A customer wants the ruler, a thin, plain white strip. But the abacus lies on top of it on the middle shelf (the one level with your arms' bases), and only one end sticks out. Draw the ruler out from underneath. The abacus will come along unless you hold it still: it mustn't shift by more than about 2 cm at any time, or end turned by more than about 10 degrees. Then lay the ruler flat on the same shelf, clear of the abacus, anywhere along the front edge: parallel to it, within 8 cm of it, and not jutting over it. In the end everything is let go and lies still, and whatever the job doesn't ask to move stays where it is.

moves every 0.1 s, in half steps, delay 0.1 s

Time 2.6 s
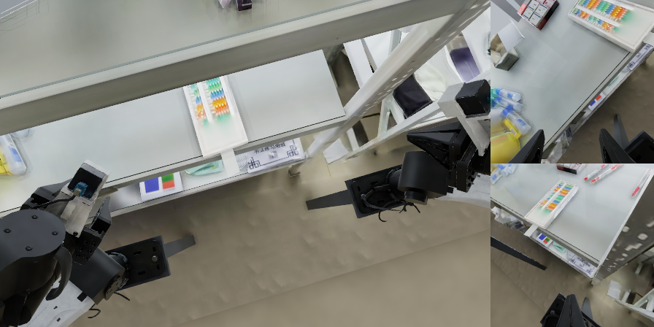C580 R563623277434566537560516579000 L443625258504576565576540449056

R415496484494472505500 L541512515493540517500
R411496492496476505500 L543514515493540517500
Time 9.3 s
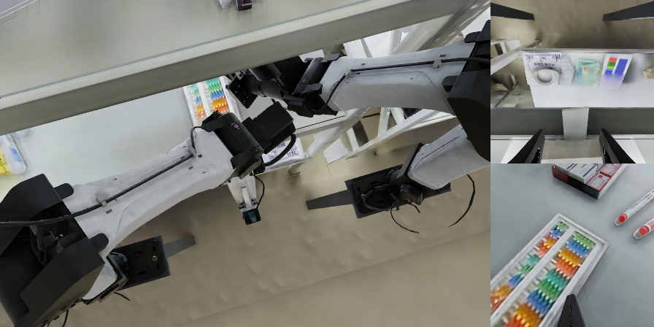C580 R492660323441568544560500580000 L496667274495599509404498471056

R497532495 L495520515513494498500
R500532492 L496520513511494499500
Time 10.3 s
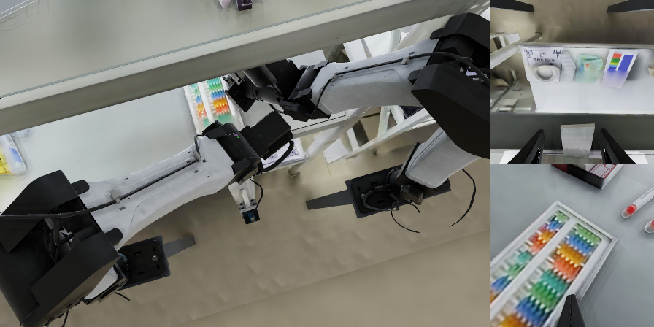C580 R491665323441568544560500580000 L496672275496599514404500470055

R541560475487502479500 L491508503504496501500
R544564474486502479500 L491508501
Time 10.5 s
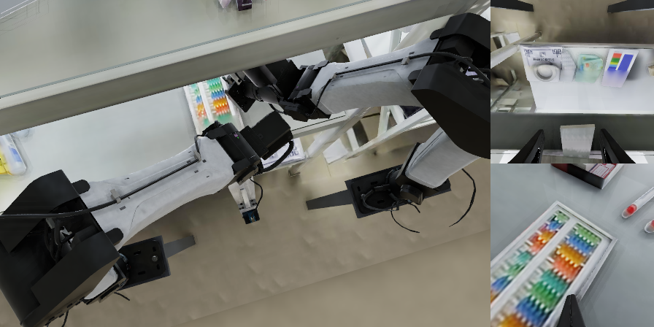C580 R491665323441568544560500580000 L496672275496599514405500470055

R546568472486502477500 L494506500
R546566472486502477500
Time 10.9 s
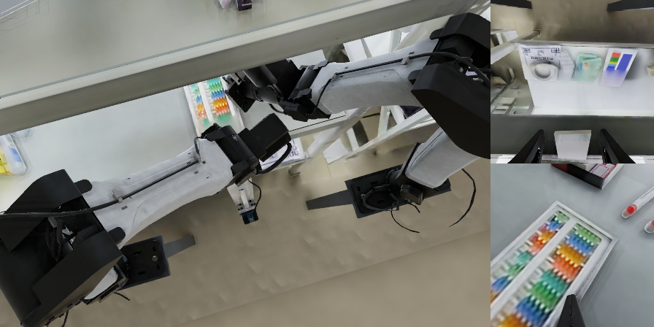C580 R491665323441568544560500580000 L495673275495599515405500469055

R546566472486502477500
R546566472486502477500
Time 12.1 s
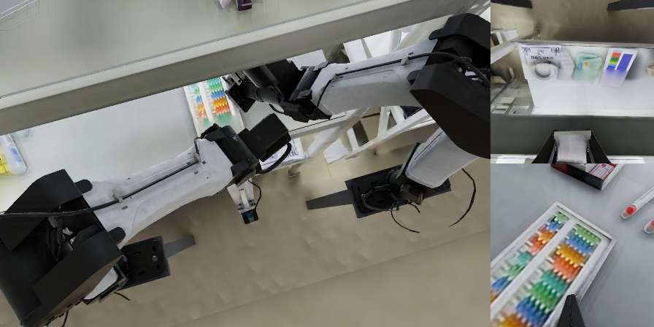C580 R491665323440567544560500580000 L495673275495599515405500469027

R546566472484502476500
R546564472486502477500
R546564472486502477500
R546564472484502476500
R546564472485502474500
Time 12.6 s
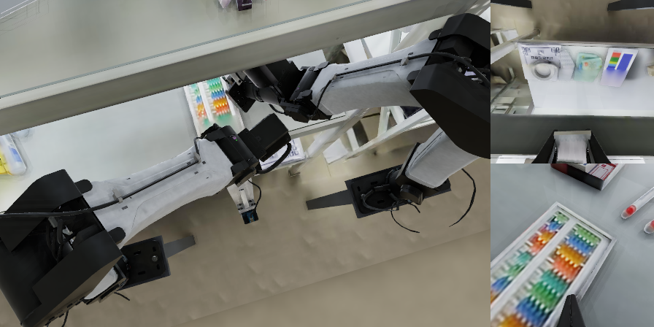C580 R491665323440567545560500580000 L495673275495599515405500469027

R546564474484502476500
R544564474486502477500
R544564474486502477500
R544564474484502476500 L502498492
R546564472485502474500 L504498487
R546564472485502474500 L505498485
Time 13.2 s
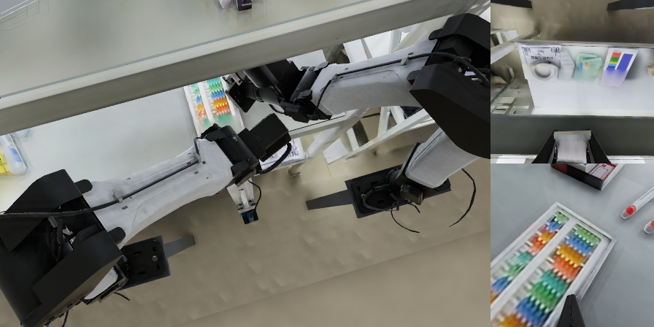C580 R491665323440567545560500580000 L495673275495599515405500469027

R544564474486502477500 L506500479
R546564474486502477500 L508500475
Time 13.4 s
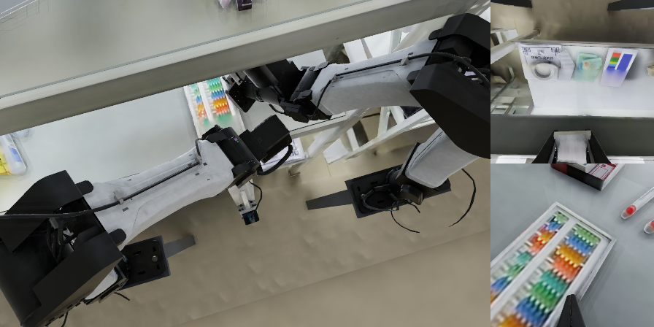C580 R491665323440567545560500580000 L495673275495599516405500468027

R546564474486502477500 L508498475
R546564472485502474500 L506498475
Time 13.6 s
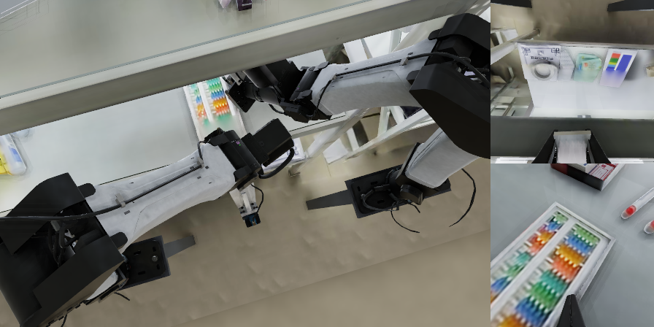C580 R491665323440566545560500580000 L496673274494599516405500468027

R546564472485502474500 L504498480
R546564472485502474500 L505500485
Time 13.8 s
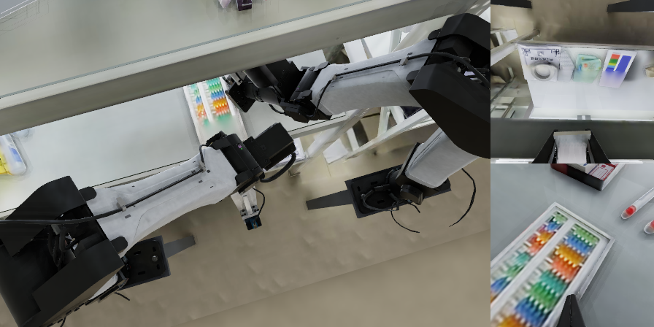C580 R491665323440566545560500580000 L496673272494599516405500468027

R546564472485502474500 L503500490
R546564472485502474500 L503500490
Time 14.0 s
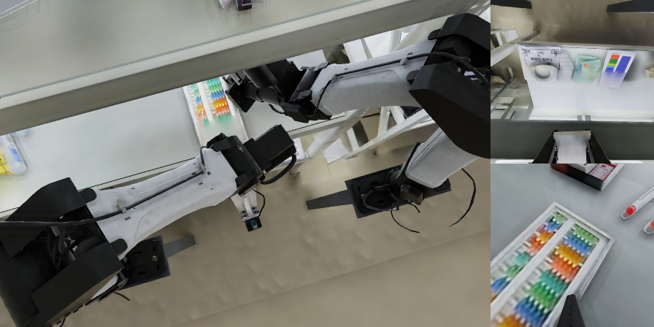C580 R491665323440566545560500580000 L496673272494599516405499468027

R546564472485502474500 L503500490
R546564472485502474500 L503498490
R546564472485502474500 L502498492
R546564472485502474500 L504500495
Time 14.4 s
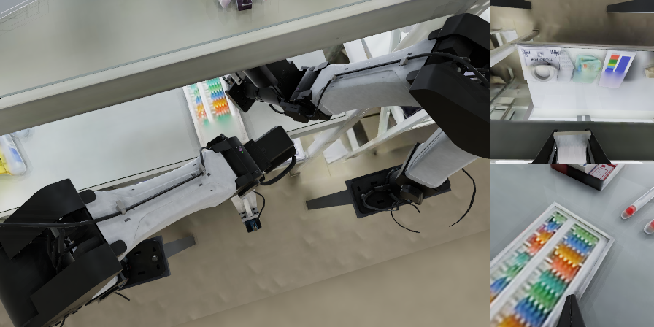C580 R491665323440566545560500580000 L496673271494599516405499468027

R546564472485502474500 L503500497
R546564472485502474500 L503500497
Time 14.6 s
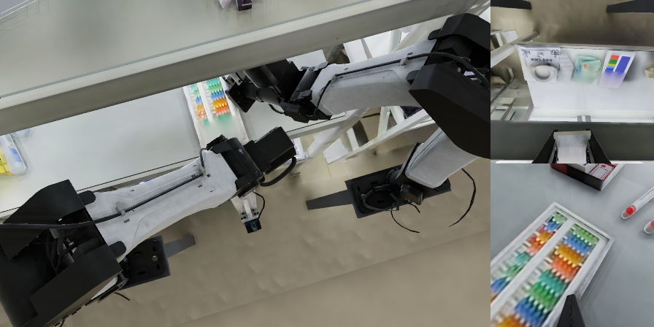C580 R491665323440566545560500580000 L496673271494599516405500468027

R546564472485502474500 L503500497
R546564472485502474500 L502500499
R546564472485502474500
R546564472485502474500
R546564472485502474500
R546564472485502474500
R546564472485502474500
R546564472485502474500
R546564472485502474500
R546564472485502474500
R546564472485502474500
R546564472485502474500
R546564472485502474500
R546564472485502474500 L507500485
R546564472485502474500 L511500472498496499490
R546564472485502474500 L515500457
R546564472485502474500 L515500450
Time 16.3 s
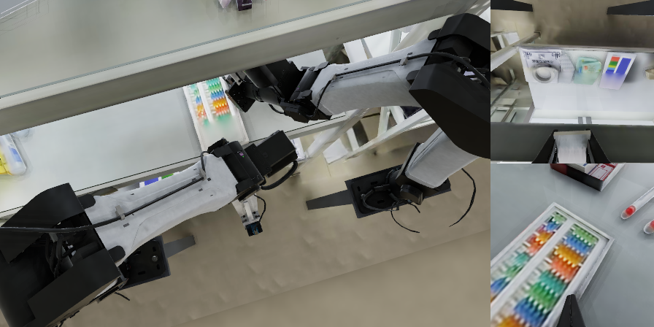C580 R491665323440566545560500580000 L497673269495599516405500469027

R544562472485500474500 L510500455
R544564472485500474500 L504500468
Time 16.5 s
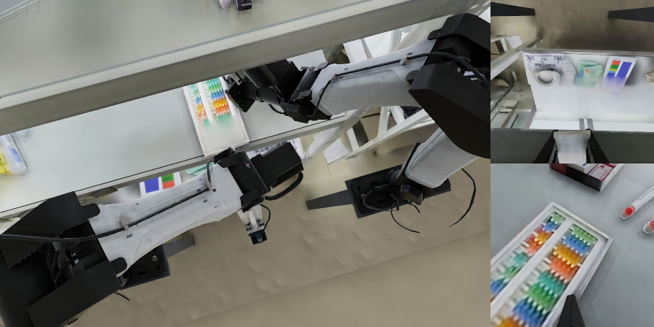C580 R491665323440566545560500580000 L499673265496599515405501469027

R544564472485500474500 L499500475501496502490
R544562472485500474500 L498502479
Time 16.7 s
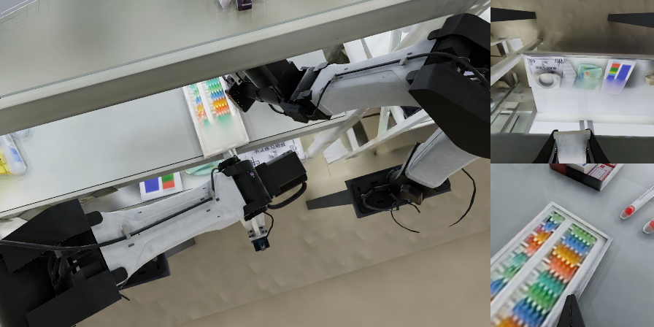C580 R491665323440566545560500580000 L500673262496599515405501469027

R544564472485500474500 L498500479503498505490
R544564472485500474500 L499500483
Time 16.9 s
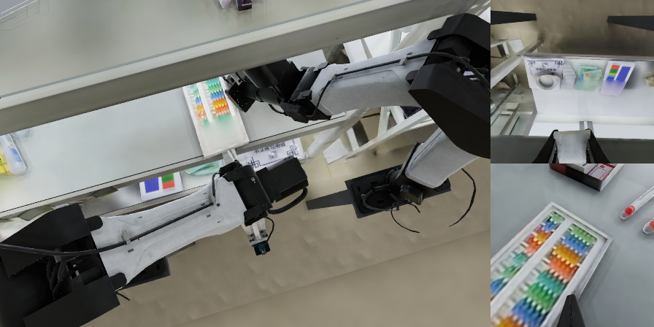C580 R491665323440566545560500580000 L501673260497599514405501469027

R544564472485500474500 L498500485
R544564472485500474500 L496500486503500505490
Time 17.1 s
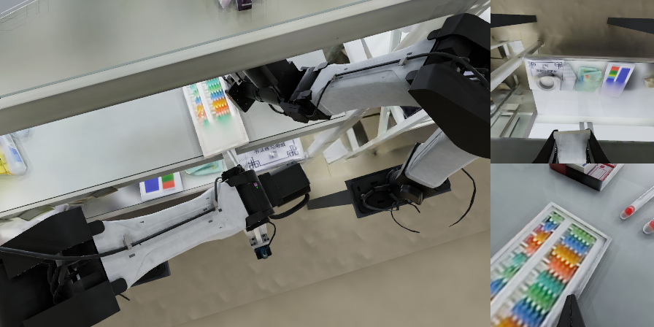C580 R491665323440566545560500580000 L501673259497599514405501469027

R544564472485500474500 L495500488505500506490
R544564472485500474500 L494502494505500506490
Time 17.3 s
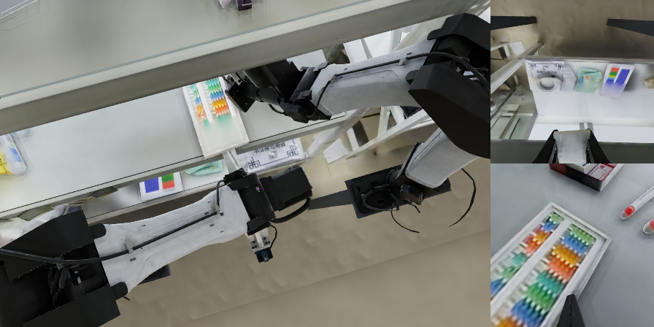C580 R491665323440566545560500580000 L502673257497599514405501469027

R544562472485500474500 L492502498505500506490
R544562472485500474500 L493500502505498506490
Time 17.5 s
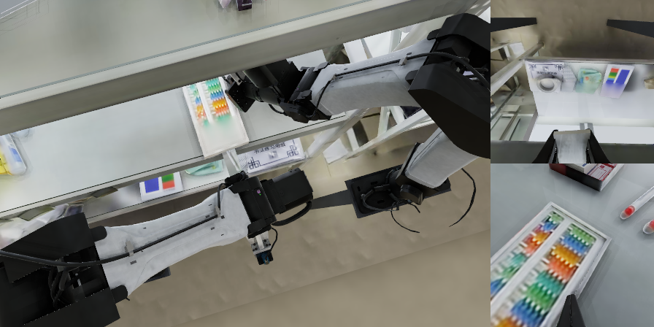C580 R491665323440566545560500580000 L502673257497599514405501469027

R545564470485500474500 L491502501505498506490
R545564470485500474500 L491500501505498506490
R545562470485500474500 L493500504505498506490
R545562470485500474500 L491502503505500506490
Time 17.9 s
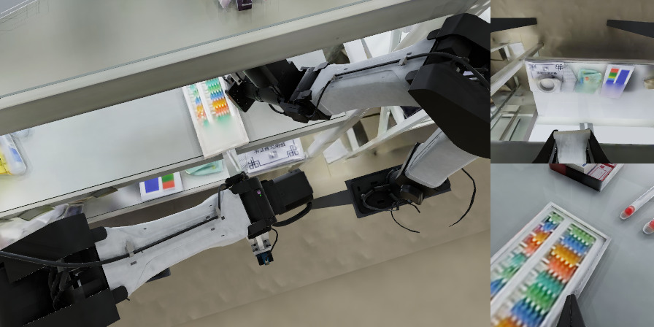C580 R491665323440566545560500580000 L502673256497599514405501469027

R547562470485500474500 L492500506505500504490
R546564472485500474500 L492500506505498504490
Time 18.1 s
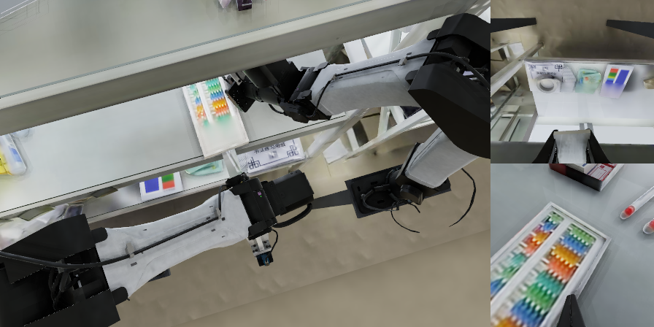C580 R491665323440566545560500580000 L502673256496599514405501470027

R544564472485500474500 L494500506
R545564470485500474500 L494500506
R544562472485500474500 L494500506
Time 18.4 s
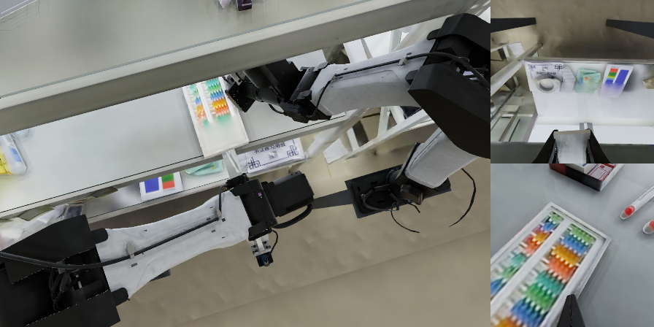C580 R491665323440566545560500580000 L502673256496599514405501470027

R544562472485500474500 L494500506
R544562472485500474500 L494500506
R544562472485500474500 L496500507
R545562470485500474500 L496500505
R544562472485500474500 L496500505
R545564470485500474500 L498500506
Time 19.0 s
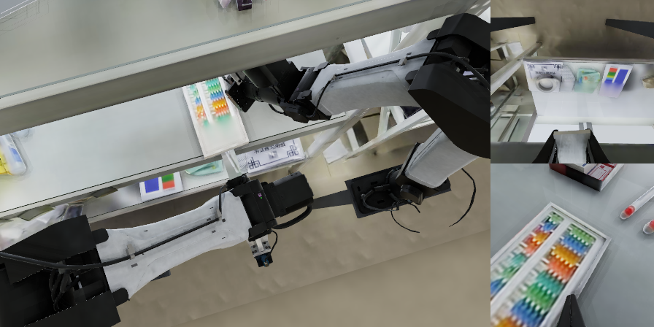C580 R491665323440566545560500580000 L502673256496599514405500469027

R546562472485500474500 L498500506
R546562472485500474500
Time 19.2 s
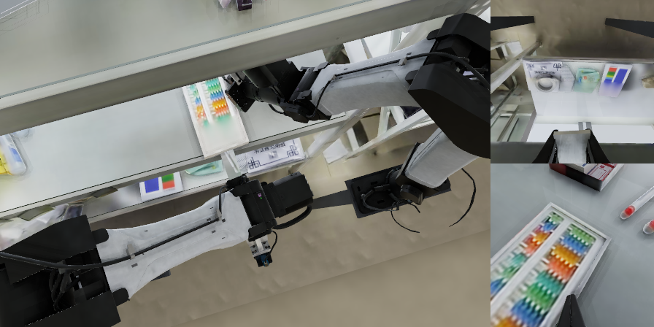C580 R491665323440566545560500580000 L501673256495599514405500469027

R545564470485500474500
R544562472485500474500
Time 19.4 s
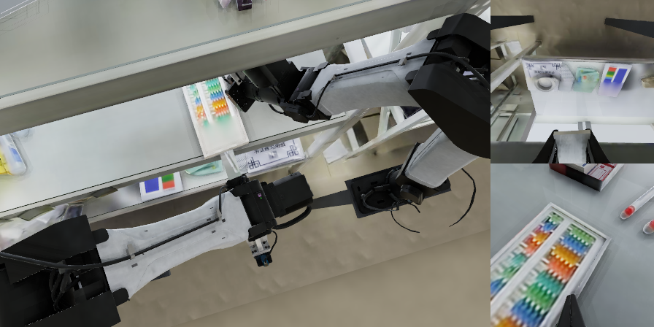C580 R491665323440566545560500580000 L501673256495599515405500469027

R545562470485500474500
R546562472485500474500
R546562472485500474500
R536548478487500481500
R526534483491500487500
R516518490494500492500
R505504497498500499500
R503496497
R501488496498498499500
R496486493
R491484489
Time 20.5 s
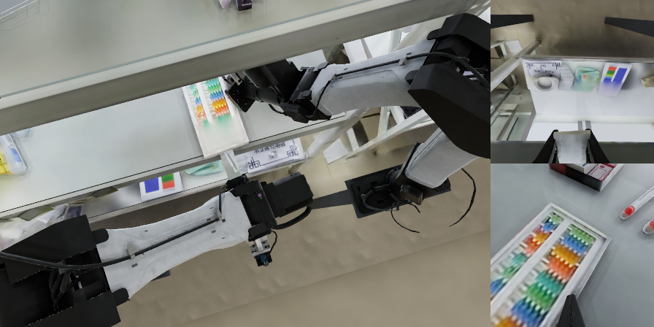C580 R491665323440566545560500580000 L501673256495599515405500469027

R493492489
R493500489
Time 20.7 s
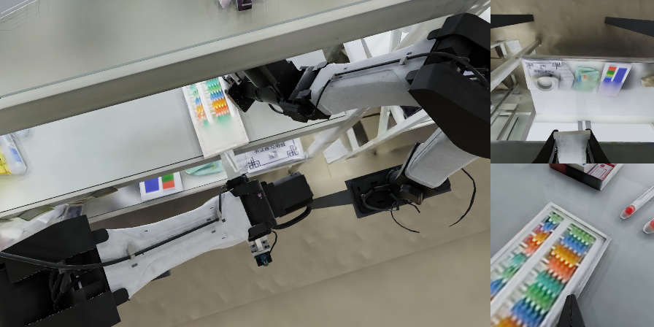C580 R491665323441567545561500580000 L501673256494599515405500469027

R497508489
R502516488496498499500
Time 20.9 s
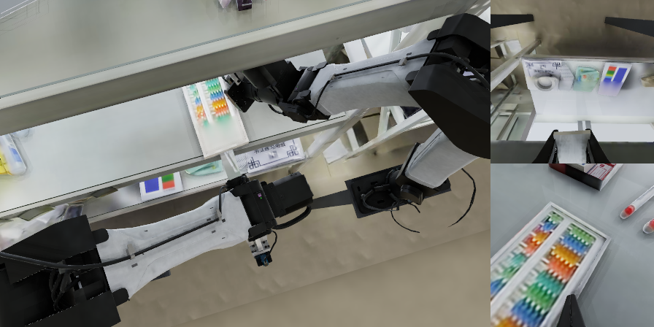C580 R491665323441567546561499579000 L501673256494599515405500469027

R509528484494498494500
R517536480491498489500
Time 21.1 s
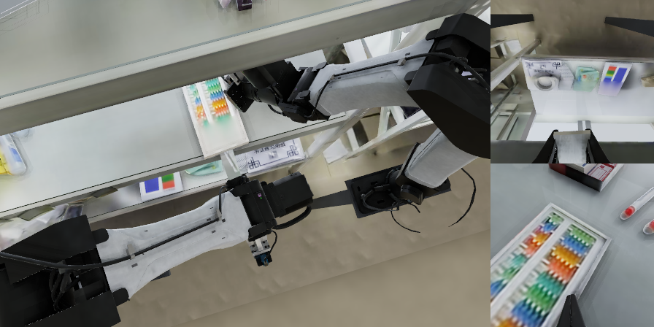C580 R491665323441566546561499579000 L501673256494599515405500469027

R522542477490498486500
R527548475488498484500
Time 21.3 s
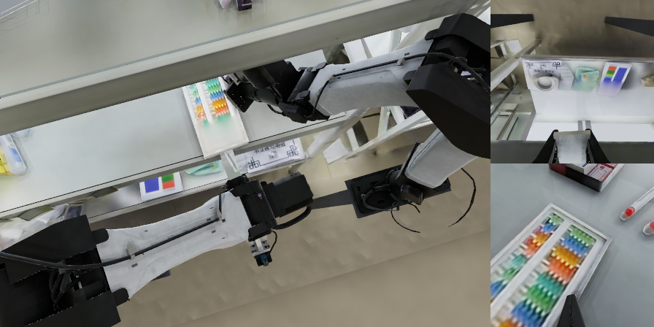C580 R491665324441566546561499579000 L501673256494599515405500469027

R529552473488498484500
R532558472487498481500
R537562469486498479500
R538564470484498478500
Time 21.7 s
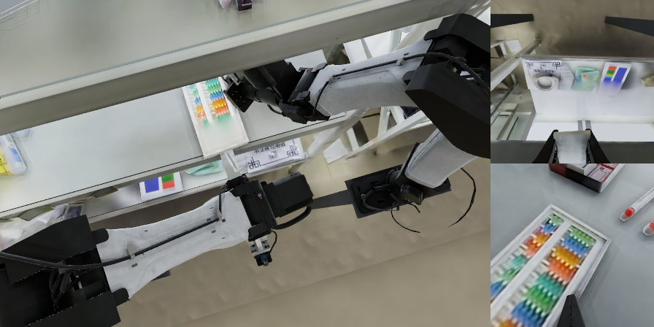C580 R490665324440566546561499579000 L501673256494599515405500469027

R542568467484498476500
R542568467484498476500
R541568469484498476500
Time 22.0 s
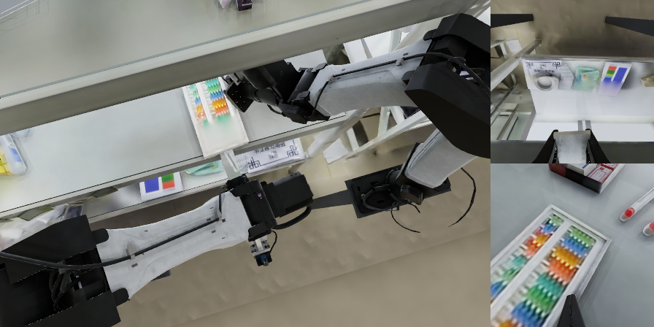C580 R490665324440565546561499579000 L501673256494599516405500469027

R541568469482498476500
R542568467482498476500
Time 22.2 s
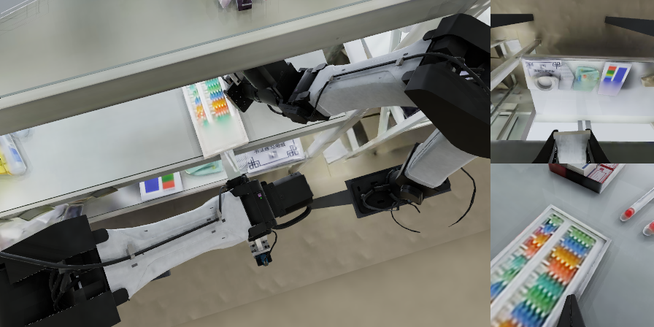C580 R490665324440565546561500579000 L501673256494599516405500469027

R542568467482498476500
R541568469482498476500
R542568467482498476500
R542568467482498476500
R542568467482498476500 L507500483
R542568467482498476500 L512500468
R541568469482498476500 L519500445
R542568467482498476500 L526500422
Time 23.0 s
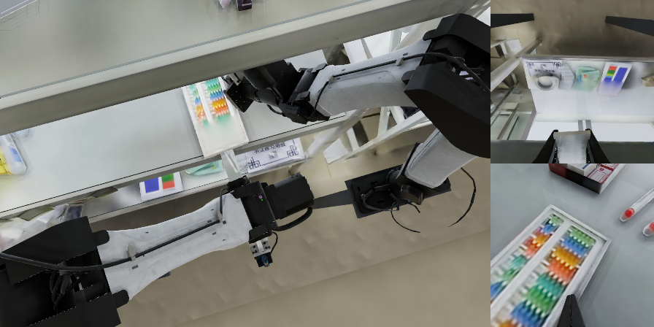C580 R490665324440565546561500579000 L502673255495598517405500469027

R542568467483498474500 L528500408
R542568467483498474500 L525502403494494500490
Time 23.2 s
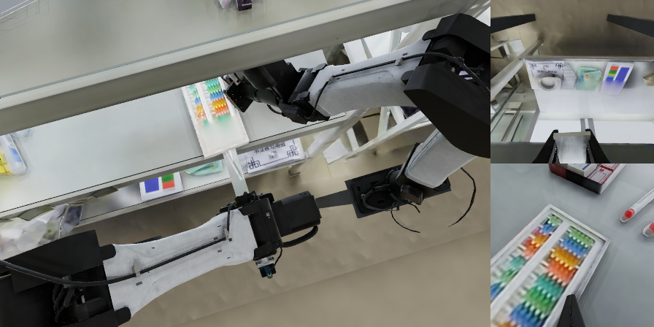C580 R490665324440565546561500579000 L504673250495598519404501471027

R543568467483498474500 L525504399491492501490
R543568467483498474500 L525504397489492501490
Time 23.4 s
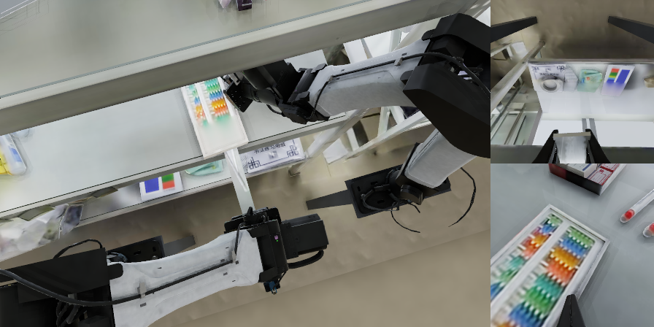C580 R490665324439565547561500579000 L506672244496598521404502472027

R543568467483498474500 L526504395487492500490
R545568468483498474500 L523504398487492500490
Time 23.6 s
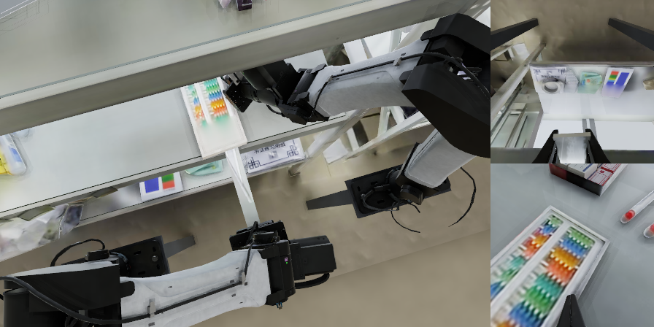C580 R490665324439564547561500579000 L509672238496597522404502472027

R546568466481498473500 L514506421487492502490
R548570465482498471500 L509508430487490502490
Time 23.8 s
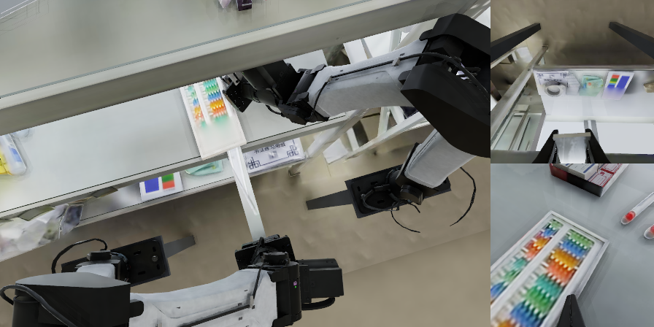C580 R489665324439564547561500580000 L511672232497598522404503474027

R548568467482500471500 L504508439488490505490
R548568467482500471500 L504508439486490504490
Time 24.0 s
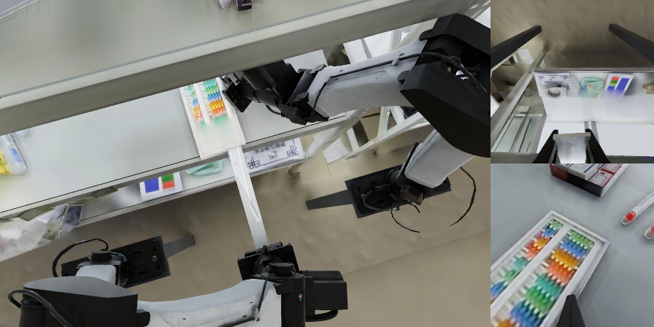C580 R489665324439564547561500580000 L512672229497598522404503473027

R550568467482500471500 L503500442487492502490
R550568467482498471500 L501492448486492504490
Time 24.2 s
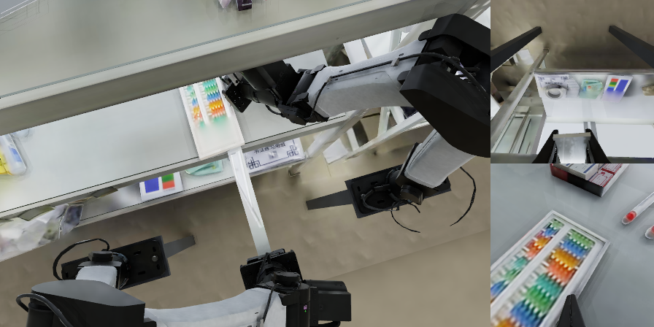C580 R489665324439564547561500579000 L513672226497598522404503473027

R549566469483498472500 L499478456486492504490
R549566469483498472500 L490468470489492507490
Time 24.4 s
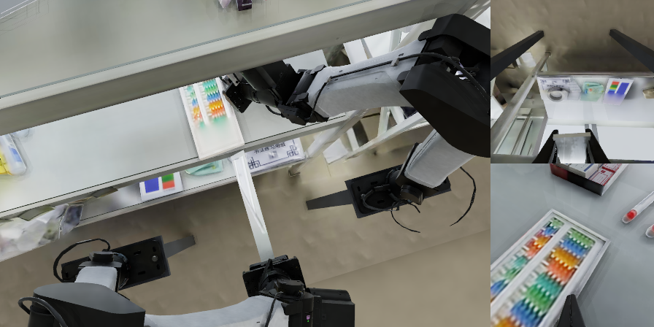C580 R489665324439564546561500579000 L515670223499598520404505474027

R549566469483498472500 L477480485493492510490
R549566469483498472500 L472488487495492511490
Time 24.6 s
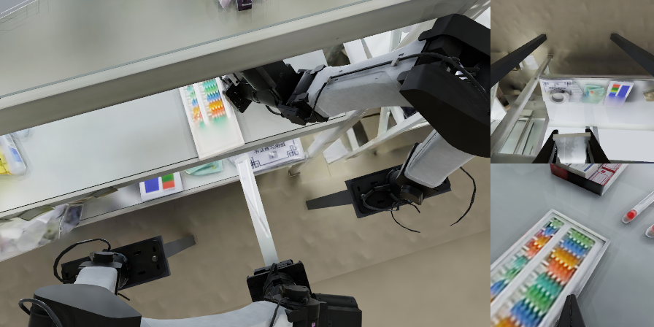C580 R489665324439564546561501579000 L517668221500598519404505473027

R549566469483498472500 L472494487495492509490
R549566469483498472500 L477494487494492506490
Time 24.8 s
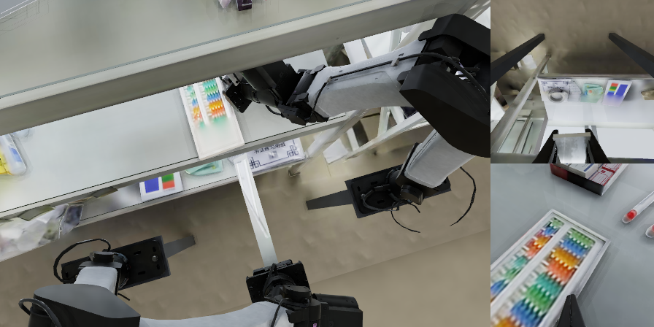C580 R489665324439564546561501579000 L516668221498598519404504473027

R549566469483498472500 L481494488494492506490
R547566468483498472500 L481494488494494506490
